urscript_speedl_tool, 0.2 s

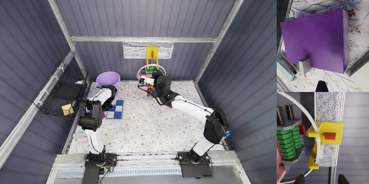R 116 507 603, -11 0 99, -1 -100 0, 44. L -283 777 456, -52 85 -9, 73 50 47, 0. Camera 878, 1 76 64, 100 -1 0

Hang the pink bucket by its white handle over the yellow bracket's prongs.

speedl(in_tool([0.000, 0.007, -0.019, 0.00, 0.00, 0.00]), a=5) # right
rq_move(134) # right
speedl(in_tool([0.000, 0.000, 0.000, 0.00, 0.00, 0.00]), a=5) # left
rq_move(255) # left
